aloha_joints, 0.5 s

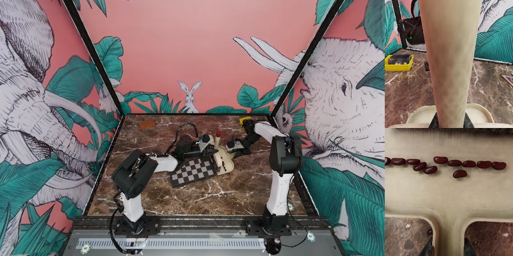R joints 4 121 92 -73 -32 -106, 349 -193 75, -22 51 -83, 95 29 -7, 25. L joints -37 104 50 44 39 4, 319 -70 187, 24 -96 -14, -97 -24 5, 20. Camera -119 53 874, 65 0 -76, 0 -100 0
[-0.654, 1.822, 0.872, 0.776, 0.675, 0.063, 0.21, 0.069, 2.115, 1.613, -1.278, -0.551, -1.849, 0.27]

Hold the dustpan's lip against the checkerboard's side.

[-0.539, 2.005, 1.019, 0.912, 0.894, 0.068, 0.00, -0.081, 2.356, 1.980, -1.429, -0.563, -1.914, 0.00]
